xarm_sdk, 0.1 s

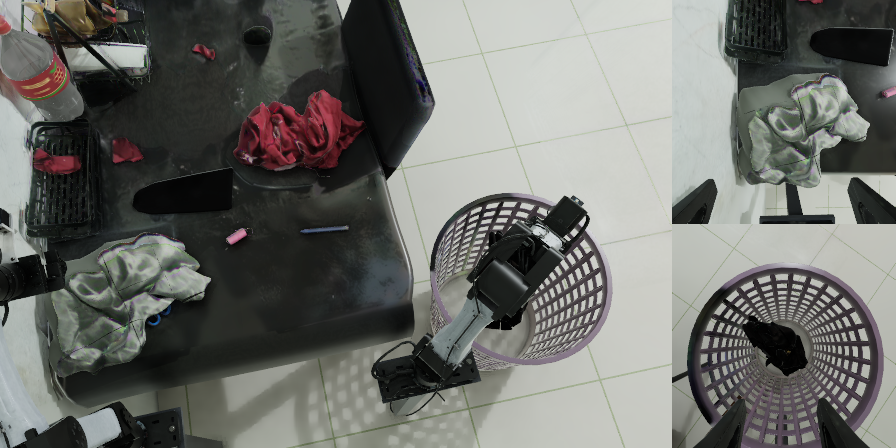R 231 -655 -7, 27 -38 -88, -82 -57 -1, 53. L 276 356 305, 44 -2 -90, 0 -100 2, 95. Camera -150 -118 1269, 38 -6 -92, -21 -98 -3
right.set_servo_cartesian([231.1, -654.7, -6.8, -179.5, -27.9, -55.8])
right.set_gripper_position(475)
left.set_servo_cartesian([275.8, 356.2, 305.5, 178.5, -25.8, 0.6])
left.set_gripper_position(850)

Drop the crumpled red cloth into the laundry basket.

right.set_servo_cartesian([228.6, -629.1, 40.3, -180.6, -25.9, -45.3])
right.set_gripper_position(630)
left.set_servo_cartesian([275.7, 356.1, 305.6, 178.5, -25.8, 0.6])
